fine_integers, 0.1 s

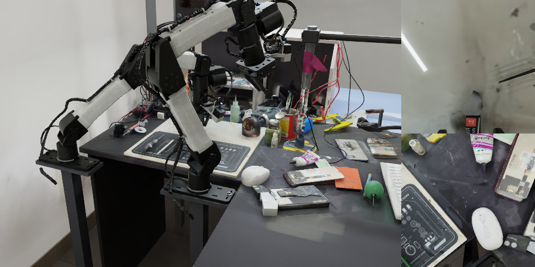R 154 -359 278, 29 -25 -93, -64 -77 0, 28. L 389 -74 31, 0 -3 -100, -92 40 -1, 32. Camera -904 -612 619, 84 35 -41, 39 -92 0
15366,-35886,27843,27818,-10013,5461,2814,38858,-7415,3072,17183,-26149,369,3205

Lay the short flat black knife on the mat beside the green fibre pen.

15357,-35885,27833,27811,-10012,5455,2904,38785,-6748,2184,17178,-26350,-279,3172
